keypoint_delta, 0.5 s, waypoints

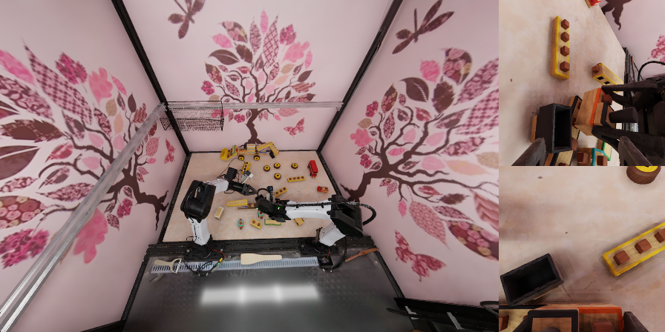R 120 802 386, -3 71 70, 100 -1 5, 63. L 32 777 439, 92 39 -8, 28 -77 -57, 54. Camera 871, 0 77 64, 100 0 0

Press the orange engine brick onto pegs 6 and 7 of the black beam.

R500500499538501501457502498 L500500500499503503501496497
